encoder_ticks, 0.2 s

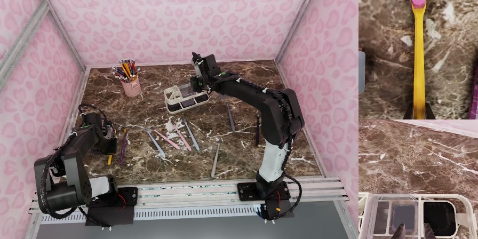R joints 29 107 83 -20 5 8, 461 -61 156, 66 29 -69, 35 -93 -6, 19. L joints 11 70 30 -39 2 12, 200 337 15, 19 0 -98, -1 -100 0, 10. Camera -176 21 847, 53 0 -85, -4 -100 -2
2376,3260,2996,1820,2100,2134,19,2179,2847,2392,1604,2072,2182,10

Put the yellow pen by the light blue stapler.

2374,3289,3009,1835,2106,2139,20,2179,2842,2392,1604,2073,2181,24
